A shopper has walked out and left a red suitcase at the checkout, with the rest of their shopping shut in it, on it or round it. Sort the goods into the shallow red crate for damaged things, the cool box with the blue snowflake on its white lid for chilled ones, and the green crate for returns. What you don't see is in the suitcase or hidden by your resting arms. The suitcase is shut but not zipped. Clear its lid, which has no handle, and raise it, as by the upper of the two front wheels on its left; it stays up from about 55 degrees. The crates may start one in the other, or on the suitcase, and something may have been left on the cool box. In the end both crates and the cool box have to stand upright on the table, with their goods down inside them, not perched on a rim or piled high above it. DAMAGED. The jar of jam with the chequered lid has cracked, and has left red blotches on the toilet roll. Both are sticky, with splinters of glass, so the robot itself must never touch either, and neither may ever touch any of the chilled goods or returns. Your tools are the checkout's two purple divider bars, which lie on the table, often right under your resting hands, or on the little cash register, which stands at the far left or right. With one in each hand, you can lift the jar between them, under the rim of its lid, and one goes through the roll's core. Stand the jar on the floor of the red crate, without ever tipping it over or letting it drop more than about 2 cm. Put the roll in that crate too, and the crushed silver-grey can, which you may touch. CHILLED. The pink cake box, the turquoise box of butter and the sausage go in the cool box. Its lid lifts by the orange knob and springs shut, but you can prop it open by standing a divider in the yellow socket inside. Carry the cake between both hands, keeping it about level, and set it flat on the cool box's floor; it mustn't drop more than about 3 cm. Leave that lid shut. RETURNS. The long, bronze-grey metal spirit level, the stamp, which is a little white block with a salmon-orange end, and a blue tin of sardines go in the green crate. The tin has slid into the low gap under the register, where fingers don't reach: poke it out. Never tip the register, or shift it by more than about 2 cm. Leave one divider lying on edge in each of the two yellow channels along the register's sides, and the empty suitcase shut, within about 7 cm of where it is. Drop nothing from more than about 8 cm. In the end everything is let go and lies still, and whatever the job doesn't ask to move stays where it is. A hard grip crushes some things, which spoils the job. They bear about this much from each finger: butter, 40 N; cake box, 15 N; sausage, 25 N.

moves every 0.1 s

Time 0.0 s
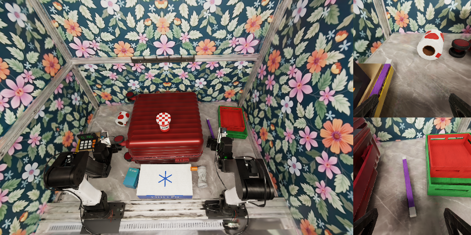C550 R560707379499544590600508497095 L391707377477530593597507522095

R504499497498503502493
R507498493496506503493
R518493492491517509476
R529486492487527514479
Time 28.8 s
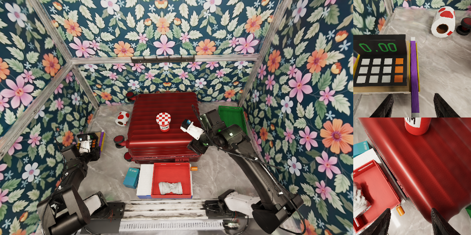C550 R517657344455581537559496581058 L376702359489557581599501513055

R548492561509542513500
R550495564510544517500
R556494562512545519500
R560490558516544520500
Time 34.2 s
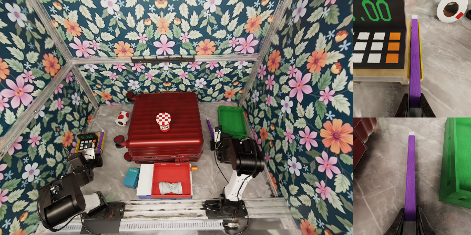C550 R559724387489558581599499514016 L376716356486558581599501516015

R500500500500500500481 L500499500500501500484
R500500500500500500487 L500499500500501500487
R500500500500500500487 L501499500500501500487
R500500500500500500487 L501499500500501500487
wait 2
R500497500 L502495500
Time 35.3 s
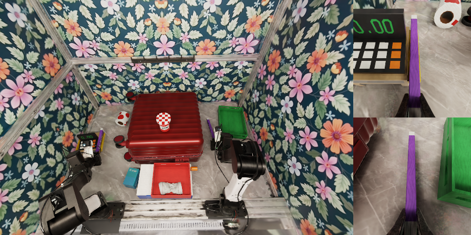C550 R559721386489559580599499514014 L376708356486556582599502516014

R500462504501500501490 L501460500
R500448513501498505490 L502464496497500498490
R500436519501496509490 L503466495496500497490
R499423518501495513490 L504465494496500497490
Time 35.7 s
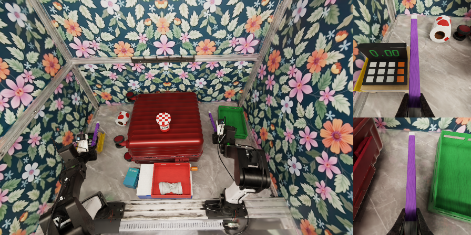C550 R561705391488555582599501514014 L377693357487555583599502515014

R495419511501493515490 L503463495496500498490
R491423498498492516490 L514457496495506500490
R488427489497491517490 L526452497493513501490
R486428480496491517490 L538448492492519502490
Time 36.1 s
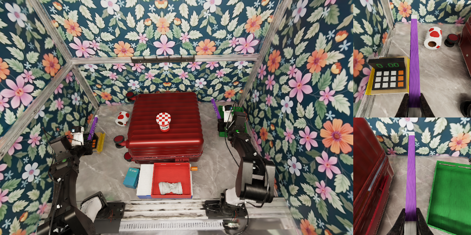C550 R562680395478550584597512519014 L380676357491556582600504508014

R485426474497491517490 L547449487491523502490
R483425467497490516490 L550456477490524502490
R481424462498490516490 L551460471489524502490
R478427455498490515490 L550467462489524501490
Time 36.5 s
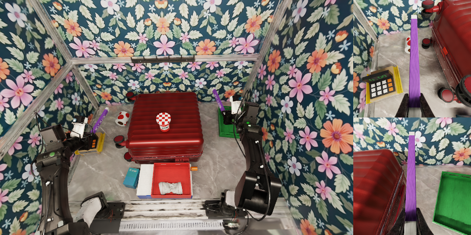C550 R561656388467545583594523525014 L395656353508559581598509484014

R475431450498490515490 L549471457490525501490
R472435445498490515490 L550482450490528500490
R471438442497491515490 L553489446491531499490
R469452443497487510490 L556498442494537496490
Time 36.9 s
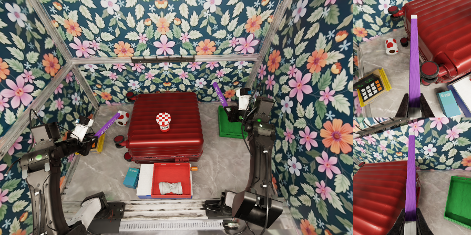C550 R557635375458539582590531531014 L409647341528563572590509457014

R468464446497483505490 L559502439496541494490
R469489458497476496490 L558503451499542491490
R471506468498471489490 L556500465502541490490
R472525479500464481490 L549500488502537491490
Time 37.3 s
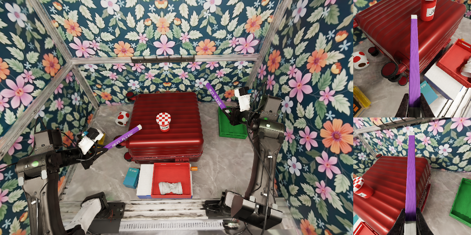C550 R551630367446542573584525548014 L426646327556560556566507426014

R474537486502459476490 L543503505501533492490
R470538488506455477490 L535508523498528494490
R466533486510451480490 L530510535498526496490
R460522489512454486490 L530508536500523497490
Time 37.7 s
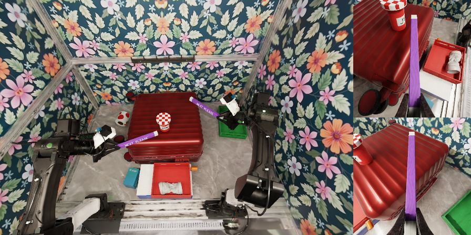C550 R547644369434556550563505577014 L437650333573560533540501409014

R458513493511459492490 L530504533502521497490
R455505500508466497490 L531498525504517497490
R455500505505472501490 L530493519505513497490
R454497509501477504490 L530494516503511496490
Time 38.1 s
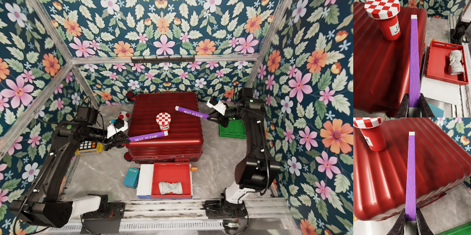C550 R535650374426559532534493594014 L446652342578559520523503403014

R455497510499480505490 L530496516501508497490
R456496506497484506490 L530499518499507497490
R458495501496486506490 L530499518498506497490
R459493496496489506490 L528499519498505498490
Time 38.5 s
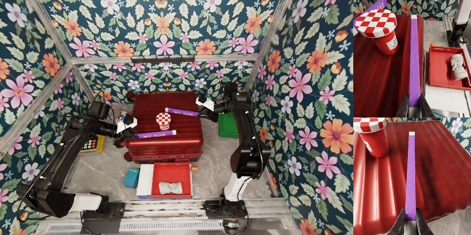C550 R524652380422559520519491598014 L455652347580558513514504401014

R460490495497491505490 L527500518498505499490
R460491494496493505490 L521500514499504499490
R461492495495494505490 L516501510
R463494497495495504490 L508501506
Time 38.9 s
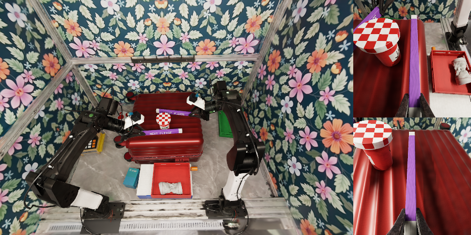C550 R513652381420558514511491599014 L462652351582557509509504400014

R465495498495495504490 L505500504
R472495497495497503490 L503500503
R479494496495498503490 L503501503
R487494494496499502490 L503502503
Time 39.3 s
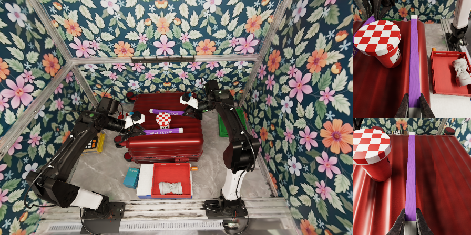C550 R505653382418557511508492599014 L462652351582557510509504400014

R492493494496499502490 L502502502
R494494493496499502490 L501501501
R494494492496499502490
R494495491495499502490
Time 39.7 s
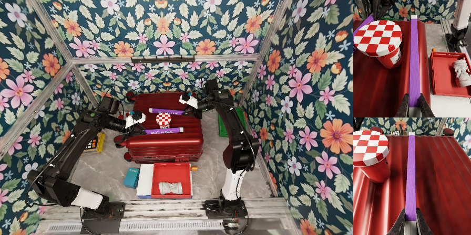C550 R505652383418556512509492599014 L463652352582557509509503400014

R494495491495499502490
R494495491496498501490
R495496492496498501490
R497498493497499501490
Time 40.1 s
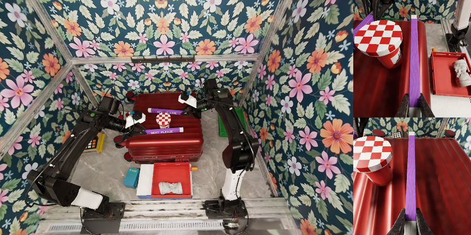C550 R504651382418556510508493599014 L463652352582557509510503400014

R499501495497499501490
R500501497
R500501497
R500500499
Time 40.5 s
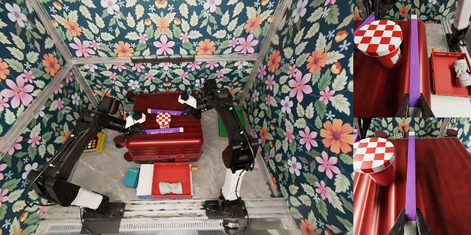C550 R504651381418556509508495600014 L463652352582557509510503400014

hold
hold
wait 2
R500502500 L500501500
R500502499 L500501501
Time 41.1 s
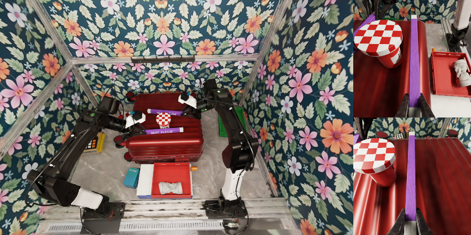C550 R503651380418556508507496600014 L463652352582557509510503400014

R500503496 L501502503499501501490
R500502493501500498490 L502502504
R499499491 L502502506
R499495489504500498490 L502502505
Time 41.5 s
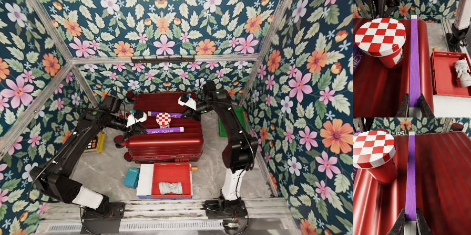C550 R503655379418557505507501600014 L463653354581558508509501400014

R499492487505500498490 L501500506
R499490488506501499490 L500499507
R500489490506501499490 L499498508
R500490491506501499490 L498499507
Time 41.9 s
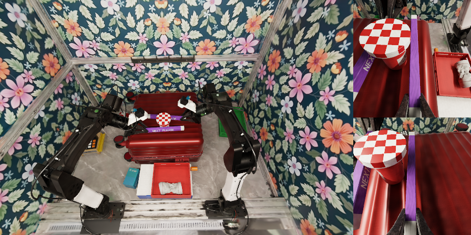C550 R503654376418557505506500600014 L464653356581558508509501400014

R500491494505502499490 L498499506
R500492494505502498490 L498499504
R501492496505502498490 L498499502
R501492498505502498490 L498499501
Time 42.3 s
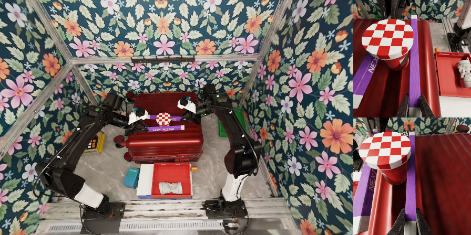C550 R502654374418557505506499600014 L464653357581558507508501400014

R502493499504502498490 L498499501
R502493499504502498490 L498499501
R502493499504502498490 L498499501
R501494499504502498490 L498499501
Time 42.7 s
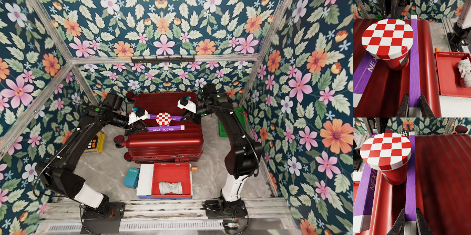C550 R503653374418557507507497600014 L464653357581558508508502400014

R501496499503501499490 L498499501
hold
R500502502
R500503502
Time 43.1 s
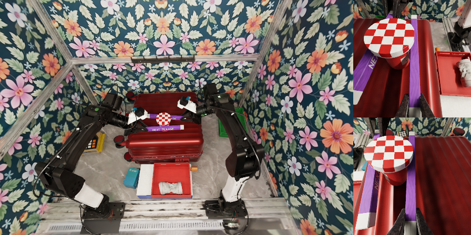C550 R503652374419558509507495600014 L463653357581558508508502400014

R500502502
R500502501
R500502501
R500502501
hold
R500502501
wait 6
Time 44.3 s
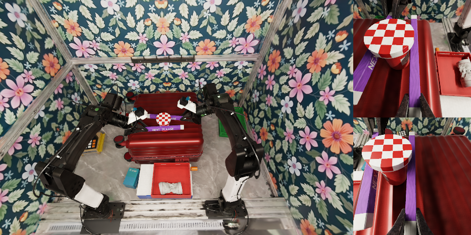C550 R503652374419558509507495600014 L464653357581558508508502400014

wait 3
R500498499 L500499500
R500497499 L500498501
R500494498 L499495502
R500491497500499501490 L499493503
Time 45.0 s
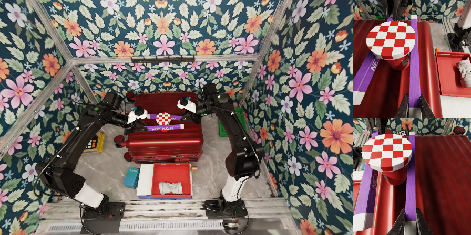C550 R503652374419558509507496600014 L464652357581558508508502400014

R500488495 L498492503
R500486494 L498492502
R499486493 L498493502
R500485492500498502490 L499493503
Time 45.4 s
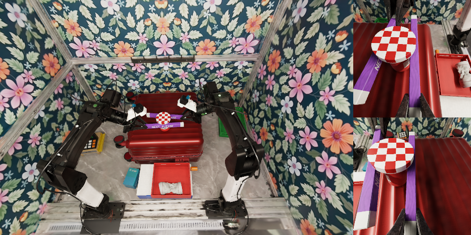C550 R503650374419558509507495600014 L463649358581558507508502400014

R499485491 L499492504
R499485490 L499491505
R499482489 L498489504
R499480489 L498487503
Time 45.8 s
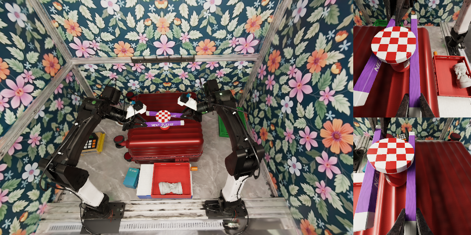C550 R503646373419557510507493600014 L464645358582557506507501400014

R499479488498498501490 L498487503
R499481487497498501490 L497488502
R499485488497498501490 L497492502
R499489488496498501490 L498495502
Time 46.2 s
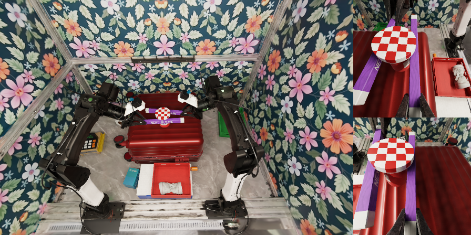C550 R503641373418557510507493599014 L464640358582557507507501400014

R499493489497498501490 L498499503
R498495490497498501490 L498501504
R498496490 L498502505
R498495491 L498502505
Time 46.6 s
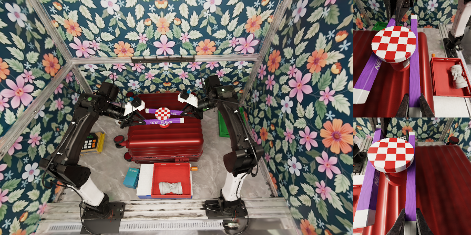C550 R503641372419557509507495600014 L463639357582557506507500400014

R498495492 L499502506
R498494492 L499502506
R498495493 L498502507
R498496494 L498502507502499502490
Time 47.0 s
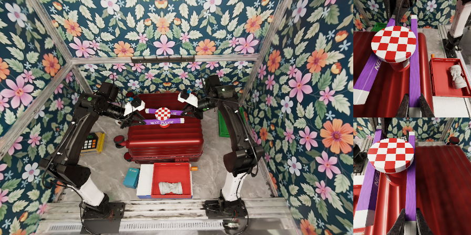C550 R503640372419558509507495600014 L464639357582557505506500400014

R498497494 L498502507502499502490
R498497495 L498503507502498502490
R498498495 L498504506
R498498495 L498504506
R498498495 L498504506
R498498496 L498503506
R498498496 L498503506
R498498493 L498504502
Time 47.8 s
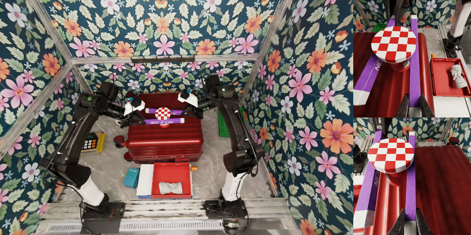C550 R504640372419558509507495600014 L464639357582557505506501400014

R498498489 L498504499
R499498481 L499503491
R499497472 L499501482
R500492463501498502490 L500498474502499501490
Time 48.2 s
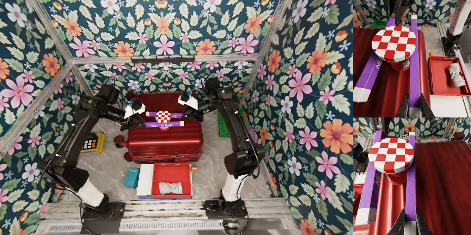C550 R504643368419559507507499600014 L463642354581558504506499400014

R499487460503497502490 L501495470503499500490
R498488460503497502490 L501495470
R497492462501497502490 L501499472
R498496463 L501501473
